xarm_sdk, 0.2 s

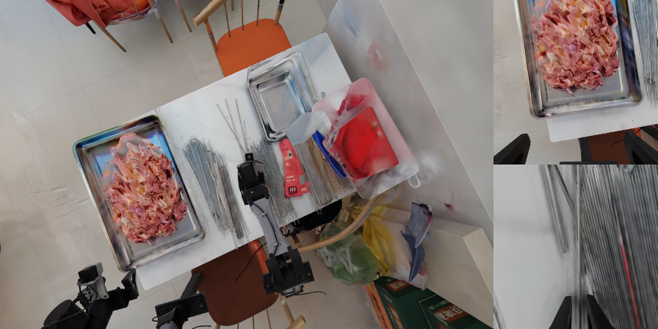R 455 -197 18, 28 -5 -96, -16 -99 0, 15. L 275 271 314, 44 -1 -90, -1 -100 1, 92. Camera 454 -176 1031, 5 -2 -100, -27 -96 0
right.set_servo_cartesian([455.2, -197.3, 18.4, 180.0, -16.7, -9.0])
right.set_gripper_position(142)
left.set_servo_cartesian([275.4, 270.6, 314.3, 179.5, -26.4, -0.4])
left.set_gripper_position(850)

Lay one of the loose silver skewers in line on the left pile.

right.set_servo_cartesian([454.6, -197.3, 12.4, 180.1, -17.3, -9.1])
right.set_gripper_position(151)
left.set_servo_cartesian([275.3, 270.5, 314.3, 179.5, -26.4, -0.4])
